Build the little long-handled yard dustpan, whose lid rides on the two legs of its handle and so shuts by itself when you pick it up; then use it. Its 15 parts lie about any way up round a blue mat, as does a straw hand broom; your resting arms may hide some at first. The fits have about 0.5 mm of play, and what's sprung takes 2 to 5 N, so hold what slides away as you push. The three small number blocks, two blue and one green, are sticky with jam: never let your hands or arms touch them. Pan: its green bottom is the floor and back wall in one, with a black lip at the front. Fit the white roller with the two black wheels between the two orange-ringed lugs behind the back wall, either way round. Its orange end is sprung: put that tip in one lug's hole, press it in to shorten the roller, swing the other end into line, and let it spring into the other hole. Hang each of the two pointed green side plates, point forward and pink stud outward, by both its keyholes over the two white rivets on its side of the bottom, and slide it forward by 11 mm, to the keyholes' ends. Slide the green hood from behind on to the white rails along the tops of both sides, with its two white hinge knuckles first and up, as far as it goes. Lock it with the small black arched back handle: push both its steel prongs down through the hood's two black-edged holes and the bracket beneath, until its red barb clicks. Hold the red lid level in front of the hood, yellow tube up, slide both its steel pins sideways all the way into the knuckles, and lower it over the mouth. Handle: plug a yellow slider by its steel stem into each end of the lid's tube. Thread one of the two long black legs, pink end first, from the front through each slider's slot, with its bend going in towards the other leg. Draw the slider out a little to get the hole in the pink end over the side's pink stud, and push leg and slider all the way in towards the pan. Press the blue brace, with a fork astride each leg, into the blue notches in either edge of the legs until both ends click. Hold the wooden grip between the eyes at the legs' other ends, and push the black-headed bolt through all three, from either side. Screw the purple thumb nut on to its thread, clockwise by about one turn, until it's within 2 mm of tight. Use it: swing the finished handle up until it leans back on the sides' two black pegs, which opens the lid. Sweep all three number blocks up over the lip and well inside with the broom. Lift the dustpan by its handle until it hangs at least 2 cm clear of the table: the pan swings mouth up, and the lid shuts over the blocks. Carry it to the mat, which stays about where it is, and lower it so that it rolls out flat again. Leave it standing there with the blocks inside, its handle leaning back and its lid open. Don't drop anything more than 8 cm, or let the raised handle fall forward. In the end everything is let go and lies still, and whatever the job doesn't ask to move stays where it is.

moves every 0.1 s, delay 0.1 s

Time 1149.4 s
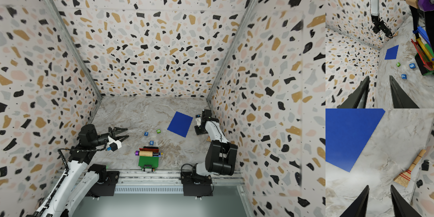C550 R574699357508596525599489509045 L460650334593514534508582444043

R523504523512514503500 L491496515487489498500
R529505521513515502500 L489497516486488498500
R532504522514516502500 L488498517485487498500
R527503520513514502500 L490496515487488498500
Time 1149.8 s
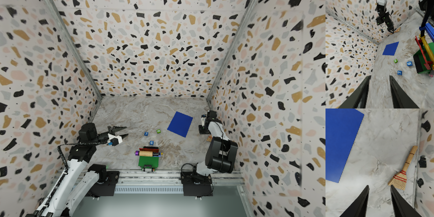C550 R583702360511595529599491493045 L456652339589519542516573434043

R533504519513516502500 L488497515487488498500
R535503518514516501500 L487499515486486497500
R531502517513514501500 L488497513488488498500
R533502515513514501500 L487498513487487497500
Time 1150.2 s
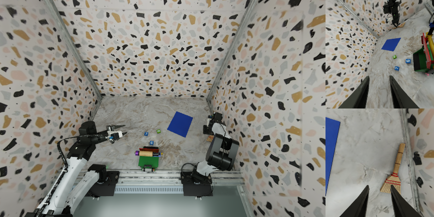C550 R593705362515593533597493476045 L452655343583525550525563426043

R533500515514514500500 L484498515485485497500
R531500513514513500500 L481499516484482497500
R528499512513512500500 L480499515483481496500
R517497514511507499500 L479501514483480496500
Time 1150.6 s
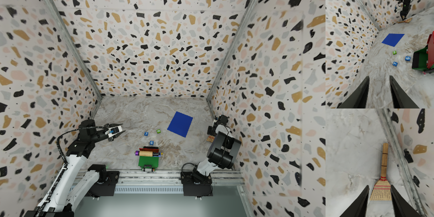C550 R603707363519592536593496463045 L448657347577532556535552422043

R510494515509503499500 L477501513483480496500
R505494514508501499500 L477502513483480496500
R503494513507501499500 L476502512484479496500
R503494513507501499500 L477502510484479496500
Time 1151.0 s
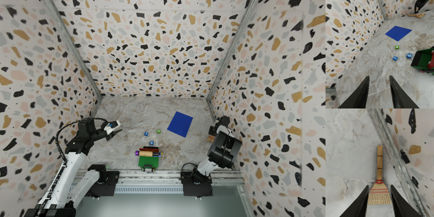C550 R606707363521590538591497458045 L439662351565542563554534423043

R503494512507501499500 L476502509485479497500
R503494512506501499500 L475501508485478497500
R503495512506501499500 L474502507485478497500
R503495511506501499500 L473502505485478497500
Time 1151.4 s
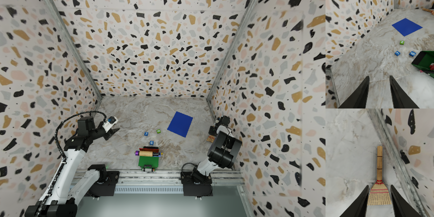C550 R606707364521590538590497457045 L432666353554552567568521429043

R503494511506501499500 L473502504486477497500
R503494511506501499500 L473501503486477497500
R503494512506500499500 L474501501487477497500
R503494511506500499500 L473500500487477498500
